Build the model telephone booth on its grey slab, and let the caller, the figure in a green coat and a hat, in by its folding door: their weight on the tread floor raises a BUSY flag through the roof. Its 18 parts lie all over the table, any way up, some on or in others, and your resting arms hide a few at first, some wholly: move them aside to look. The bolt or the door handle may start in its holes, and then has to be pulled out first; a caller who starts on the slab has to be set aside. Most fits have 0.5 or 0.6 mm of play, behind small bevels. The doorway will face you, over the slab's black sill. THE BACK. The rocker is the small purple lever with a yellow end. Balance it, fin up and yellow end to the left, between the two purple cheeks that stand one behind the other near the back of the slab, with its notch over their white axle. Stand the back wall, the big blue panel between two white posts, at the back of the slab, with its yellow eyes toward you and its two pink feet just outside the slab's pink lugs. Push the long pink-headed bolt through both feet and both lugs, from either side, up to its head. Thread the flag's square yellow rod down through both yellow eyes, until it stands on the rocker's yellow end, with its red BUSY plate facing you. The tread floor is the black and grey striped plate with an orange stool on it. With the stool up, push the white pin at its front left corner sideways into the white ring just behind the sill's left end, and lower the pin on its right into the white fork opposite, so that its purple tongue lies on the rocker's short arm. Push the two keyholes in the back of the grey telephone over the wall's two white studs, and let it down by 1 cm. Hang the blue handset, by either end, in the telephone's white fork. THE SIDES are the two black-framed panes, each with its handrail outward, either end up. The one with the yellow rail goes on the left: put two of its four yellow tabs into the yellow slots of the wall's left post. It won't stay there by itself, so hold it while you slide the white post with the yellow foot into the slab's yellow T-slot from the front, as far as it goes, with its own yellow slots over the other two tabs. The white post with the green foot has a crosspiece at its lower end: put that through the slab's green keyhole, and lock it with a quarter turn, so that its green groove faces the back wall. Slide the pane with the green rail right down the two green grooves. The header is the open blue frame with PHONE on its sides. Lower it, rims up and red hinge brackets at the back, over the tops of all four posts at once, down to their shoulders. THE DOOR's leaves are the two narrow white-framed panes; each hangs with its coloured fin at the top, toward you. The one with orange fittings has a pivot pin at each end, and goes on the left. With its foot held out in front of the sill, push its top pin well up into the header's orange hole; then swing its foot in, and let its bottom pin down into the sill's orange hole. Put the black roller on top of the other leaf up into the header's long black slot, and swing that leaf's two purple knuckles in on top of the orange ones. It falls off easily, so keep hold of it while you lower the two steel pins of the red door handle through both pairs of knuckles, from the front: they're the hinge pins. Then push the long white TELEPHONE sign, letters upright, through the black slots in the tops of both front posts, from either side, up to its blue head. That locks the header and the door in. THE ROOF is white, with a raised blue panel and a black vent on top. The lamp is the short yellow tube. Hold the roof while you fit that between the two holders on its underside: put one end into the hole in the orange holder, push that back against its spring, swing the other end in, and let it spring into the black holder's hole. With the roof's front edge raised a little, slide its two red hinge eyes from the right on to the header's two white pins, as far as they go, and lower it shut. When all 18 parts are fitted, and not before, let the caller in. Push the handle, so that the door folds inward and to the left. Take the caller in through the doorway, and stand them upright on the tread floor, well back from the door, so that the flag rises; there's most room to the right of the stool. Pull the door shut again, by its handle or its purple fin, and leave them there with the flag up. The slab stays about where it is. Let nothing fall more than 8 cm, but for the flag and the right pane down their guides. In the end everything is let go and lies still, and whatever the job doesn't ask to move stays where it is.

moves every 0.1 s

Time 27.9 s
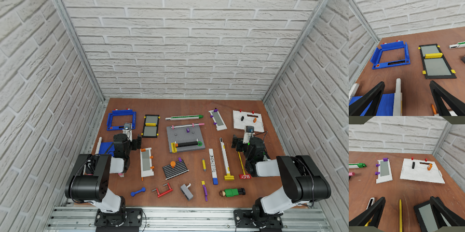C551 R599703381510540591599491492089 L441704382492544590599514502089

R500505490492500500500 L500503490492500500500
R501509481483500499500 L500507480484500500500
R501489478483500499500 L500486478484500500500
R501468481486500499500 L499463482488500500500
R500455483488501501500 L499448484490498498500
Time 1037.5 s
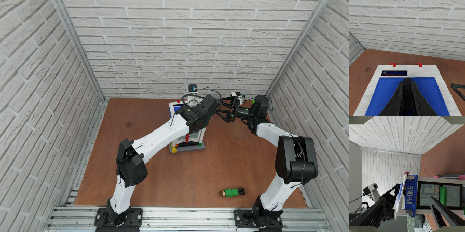C551 R556659396406504535508599510087 L520651390485548586599500517014

L509502504
L509502504
L509502504
L508502504
L508502504
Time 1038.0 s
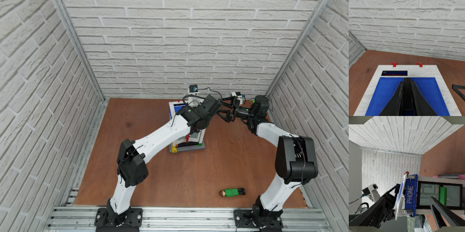C551 R556659396406504535508599510087 L520651391484547587598501517014

L508502503
L508502503
L507502503
L506501503
L505501502
L505501502
L504501502
L503501501500501499490
L502501501
L501500500
L500500500
L499500500
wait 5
L499499499
L498499498
L498499498
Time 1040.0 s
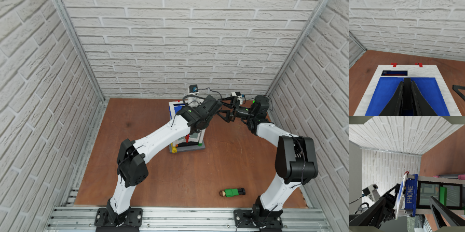C551 R556659396406504535508599510087 L520651391484546587598501518014

L497498497
L497498497
L496497497
L496497497
L496497496
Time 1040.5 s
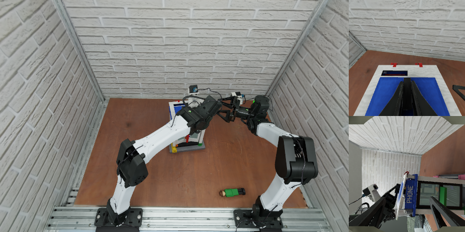C551 R556659396406504535508599510087 L520651391484546587598501518014

L496497496
L496497496
L496497497
L496497497
L497497496
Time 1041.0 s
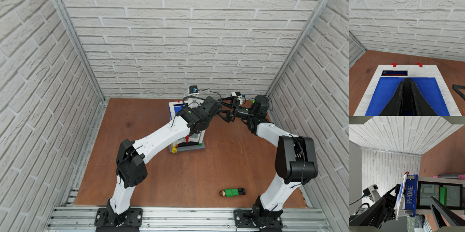C551 R556659396406504535508599510087 L520651390484546587598501518014

L499496496
L499496497
L499496497
L499497497
L499497498
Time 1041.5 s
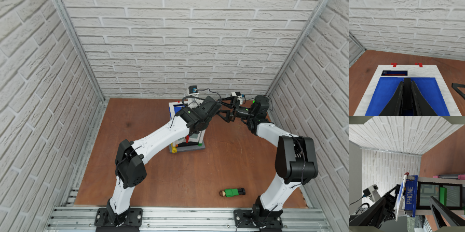C551 R556659396406504535508599510087 L520651390485547587599501517014

L499497499
L500498499
L500498499
L500498499
L499498500
L499498500
L499498500
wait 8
L500500500502499501490
hold
L499501500503499501490
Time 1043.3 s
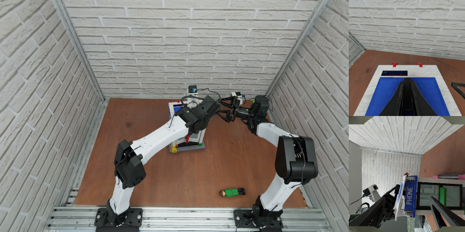C551 R556659396406504535508599510088 L520651389486547587599501516014

L498501501504499501490
L499501501504499501490
L500501501504499501490
L500502501504498501490
L500502500505498501490
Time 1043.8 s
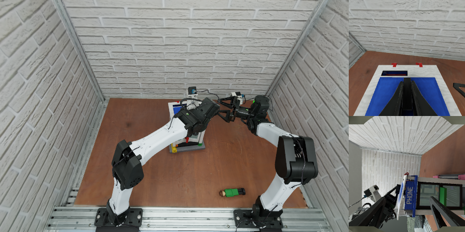C551 R556659396406504535508599510088 L519651389485544588599501516014

L500501500505499501490
L500501500504499500490
L500501500504499500490
L500501500504499500490
L500501500504499501490
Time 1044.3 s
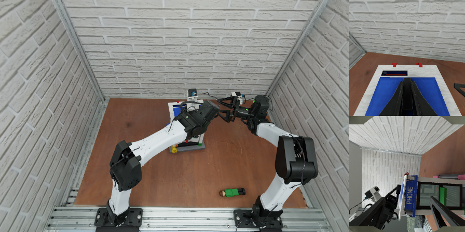C551 R556659396406504535508599510088 L519652389485541590599501516014

L500501500504499501490
L500501500504499500490
L500500500503499500490
hold
hold
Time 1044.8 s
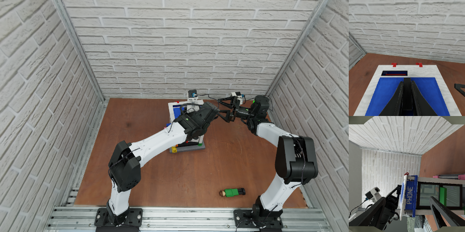C551 R556659396406504535508599510088 L519653389485539591599501516014

hold
L500500500
L500500500503499500490
L500500500503499500490
L500500500
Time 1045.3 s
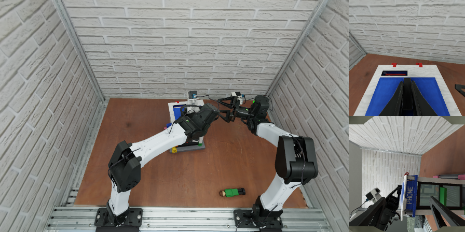C551 R556659396406504535508599510088 L520653389484536592599501517014

L500500500502500500490
hold
L500500499503500500490
L500500499
hold
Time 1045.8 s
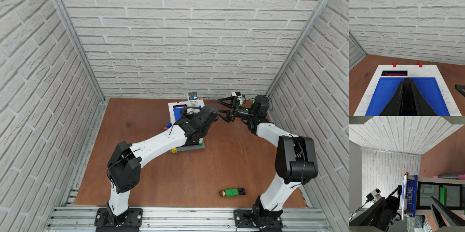C551 R556659396406504535508599510088 L520653389484534593599501517014

hold
hold
hold
L500500500501500500528
L500500500501500500528
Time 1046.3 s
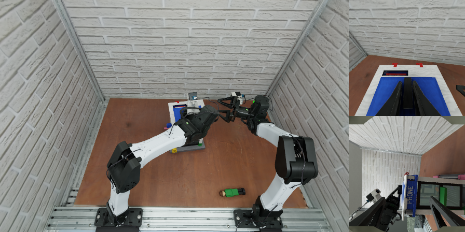C551 R556659396406504535508599510088 L519653389483533593598501518030

L501500500500500500521
L504504501
L506508501498502499500
L506508501498502499500
L506508501498502499500
L506507501498502499500
L507505496498502500500
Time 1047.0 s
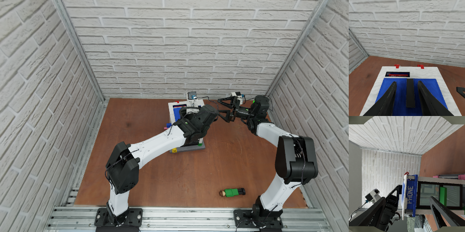C551 R556659396406504535508599510088 L518651388483532593598500518041

L507503491
L506500485498501500500
L504498484
L500495485
L497491487
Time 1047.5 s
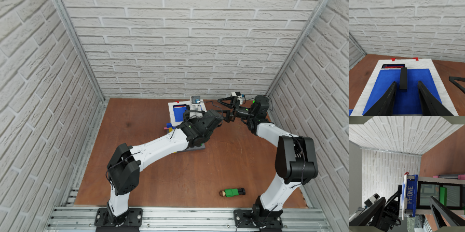C551 R556659396406504535508599510088 L522654383486535593599502515041

L495487489
L493484490502497499500
L493482490502497499500
L492481490503497499500
L492481491503497499500
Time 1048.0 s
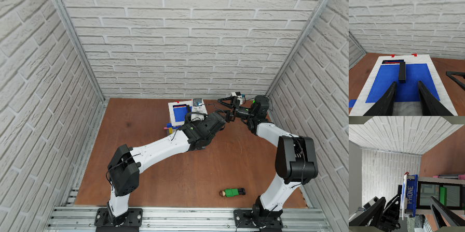C551 R556659396406504535508599510088 L524654380486536592599502514041

L491482494503497499500
L491483496503496499500
L491484498503496499500
L492484498503497499500
L492486499503497499500
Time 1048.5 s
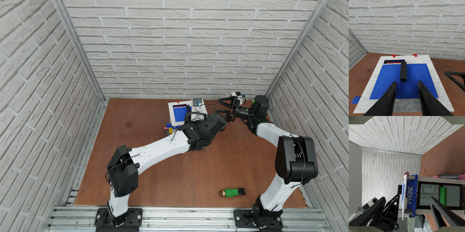C551 R556659396406504535508599510088 L523653379485536592599502515041

L492487499503497499500
L493488499503498499500
L495489499
L497493499
hold
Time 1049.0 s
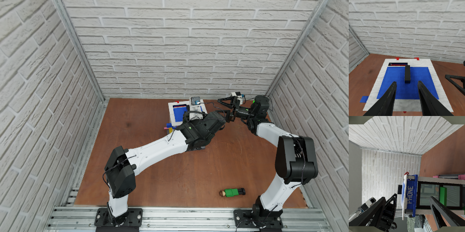C551 R556659396406504535508599510088 L521649378484533593599500517041

L501502501
L502503501
L502503501
L502503501
L502503501
L502503501
L502503501
L502503501
L501503501
L501503500
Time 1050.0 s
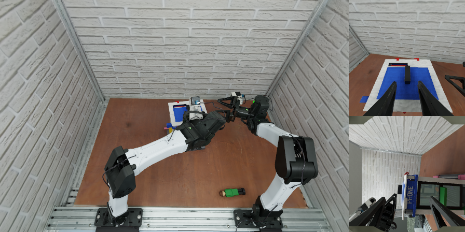C551 R556659396406504535508599510088 L521648378484533593599500517041

L501503500
L501503500
L501503500
L501503500
L501503500
R497493509500506497460 L493501497495500504500
R494485519500512494460 L484499495491501507500
R486473523505515491460 L482495495491501506500
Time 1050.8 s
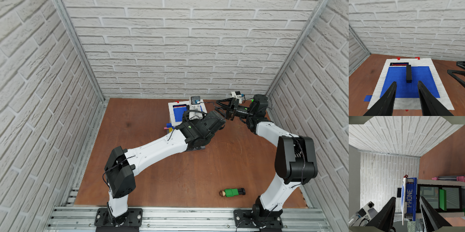C551 R554658399408507539511599508044 L520648377484536592599504516041

R481462521510516489477 L483492495492501504500
R483463515511514489487 L483490497494500502500
R484462511513514489500 L483488498495499500500
R485462509513514489500 L482487498495500499500
R484464507513513489500 L481488498496500499500
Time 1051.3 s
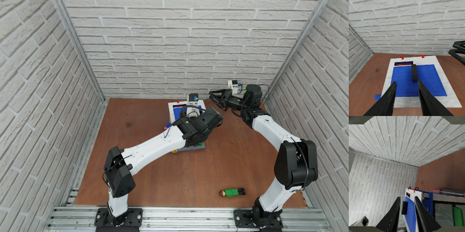C551 R545646405416512553525595519027 L516647377482542589598509515041

R482459503515513489500 L477488499495500499500
R483456501517514489500 L474486499494500499500
R486460500515513490500 L475486498495501500500
R486459498517515490500 L469488498493501500500
R485458497519516489500 L463491498490502501500
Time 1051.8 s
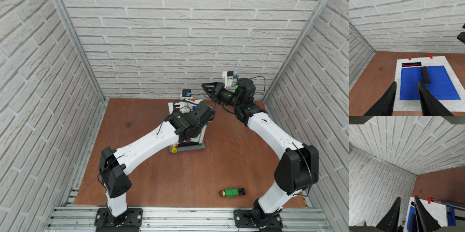C551 R535634404425511565539587531027 L509645378482548586598511515041

R490466497515514491500 L467493498491502501500
R493467496515513491500 L463496495490502501500
R496469497515515491500 L461498492489503501500
R494470495515515491500 L456500491487502502500
R490470491516514491500 L451501489487501501500
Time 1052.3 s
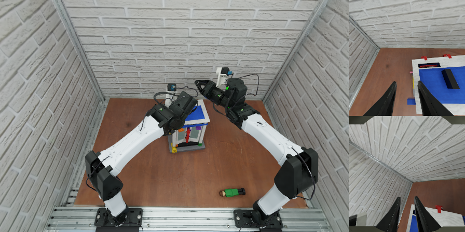C551 R527627403435509575553576537027 L494644379480557580598514514041

R493471491516515491500 L452502486486502501500
R495472492517516492500 L454504484486503501500
R496474490517517492500 L455504480486503500500
R496476489517518492500 L456506477486503499500
R498480488515518492500 L458506476487503498500
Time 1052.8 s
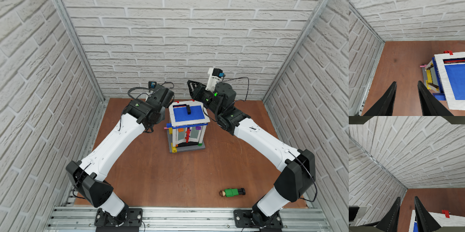C551 R520623398447503585568562540027 L475644376480568571598516513041

R499486485514519491500 L459507473487503497500
R501490483513520491500 L461507471488504496500
R502491483512520491500 L464508470488504495500
R504491480511520491500 L466508468489505494500
R506491477510521491500 L468509467490505493500
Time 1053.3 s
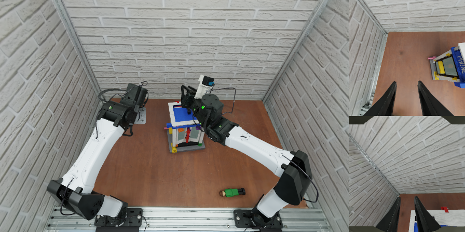C551 R514624391463498593582547533027 L458645368483577562599512511041

R507494477509520492500 L473510467491505493500
R508498473508521492500 L474510467493505493500
R510501471507522492500 L475511466494506492500
R510502474505520493500 L479512470495505492500
R511506472504520493500 L483512472497505493500
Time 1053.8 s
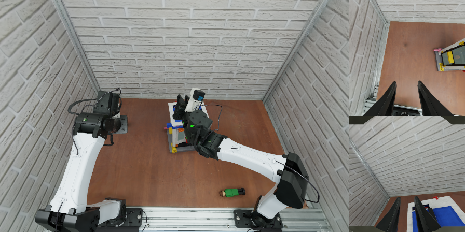C551 R512626379481494598592534520027 L444648357489582557599506511041

R511512471503521493500 L487513474499505493500
R510517472501519493500 L489513478499504494500
R506523472500517493500 L489509482501501495500
R505530474499516493500 L491506486502499496500
R502538473497516493500 L489508486502496497500
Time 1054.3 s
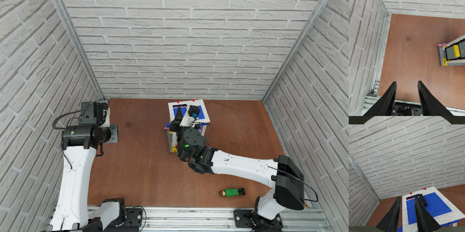C551 R512632367498493600596527504027 L437652349491583555599502513041

R502531481497512494500 L493505491502497497500
R502531483498510495500 L497502495502499498500
R502533483498509496500 L501499499502501498500
R498539480498508496500 L502500500
R496546481497506495500 L502500500
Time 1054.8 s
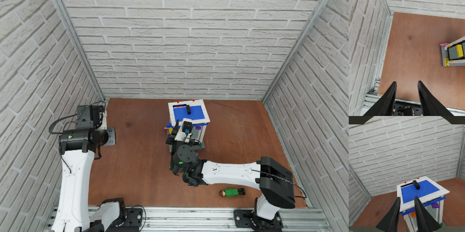C551 R511644359508495600598521493027 L435653347490583555599502515041

R499548485497506496500 L502500500
R502547488498506497500 L502500500
R503547489498506498500
R504548489498505497500
R506548489498505497500
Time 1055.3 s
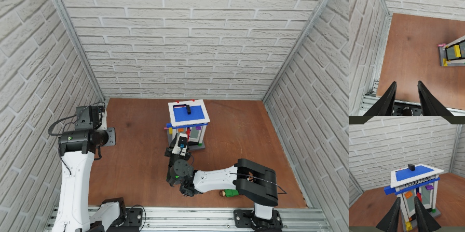C551 R511662354514497599598516487027 L435653347492582556599500514041

R505534492499503499500
R506535493499503498500
R508537494499502498500
R508544494498502497500
R509549495498501494500
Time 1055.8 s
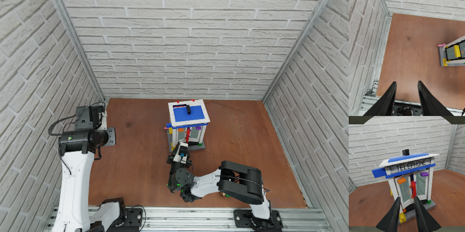C551 R513676352517498598598512483027 L435653347492582556599500514041

R508545496498500494500
R507537497499500495500
R507530502499499496500
R506524506499499496500
R505521509499498495500
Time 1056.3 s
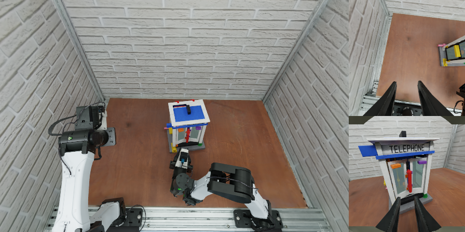C551 R516687352517499599598507483027 L435653347492582556599500514041

R502520510499498495500
R504518511499498495500
R504515511499499495500
R504511511499500496500
R504511511499500496500
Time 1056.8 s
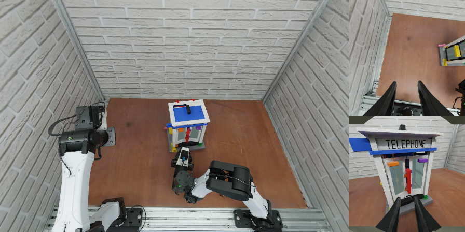C551 R517689355517498598598505483027 L435653347492582556599500514041

R504511511499500496500
R503510511499500496500
R502510508498500496500
R500510506498499497500
R499509504499499497500
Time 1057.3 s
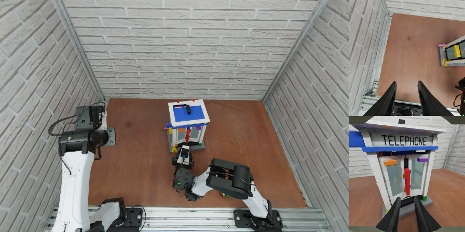C551 R518690357518499598598503482027 L435653347492582556599500514041

R500506503
R500505503
R500506503
R500506503
R500505502
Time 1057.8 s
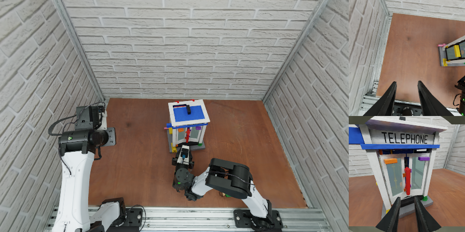C551 R518691358518499598598502482027 L435653347492582556599500514041

R500503501
hold
hold
hold
R502498507499501500500
R504497513
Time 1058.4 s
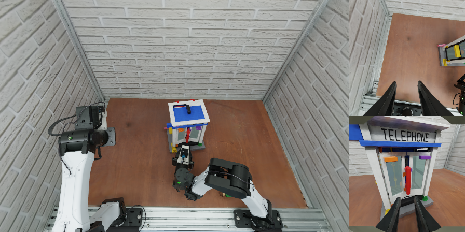C551 R519692359518499598598500482027 L435653347492582556599500514041

R504497512
R502493512500501502500
R499491510
R499489508501500503500
R500490509501500503500
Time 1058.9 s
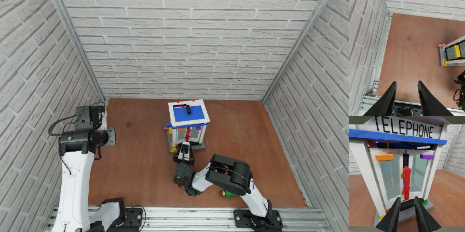C551 R520693363519500598598498481027 L435653347492582556599500514041

R500491508
R499491507
R500491508
R500492508
R500492508
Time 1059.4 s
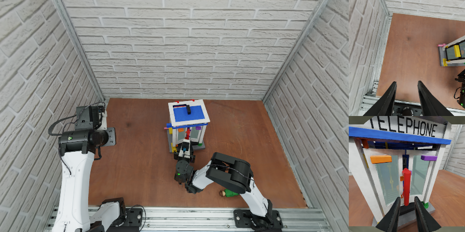C551 R521693366519500598598498481027 L435653347492582556599500514041

R499492505501500503500
R498492502501500503500
R498492501501500503500
R498493500
R499493500
R499494500
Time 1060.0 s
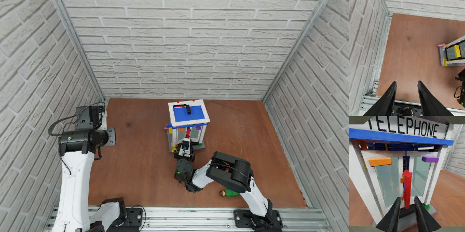C551 R521693367519500598598498481027 L435653347492582556599500514041

R500494500500500502473
R500494500500500502473
R500494500500500502490
R500495500501500502491
R500498500500500501491
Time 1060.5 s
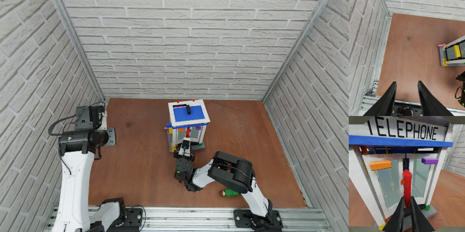C551 R520691367519500598598500481010 L435653347492582556599500514041

hold
hold
hold
hold
R498499501500497500491
R496500503500493499491
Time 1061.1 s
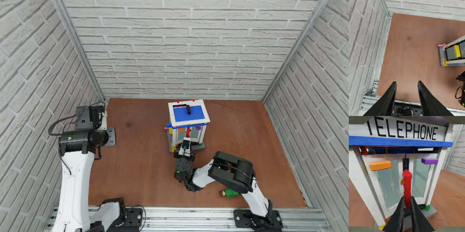C551 R520691368519500598598500481010 L435653347492582556599500514041

R496500504500491499491
R496501503500490499491
R496501503500490500491
R496501503500490500491
R496501503501489500491
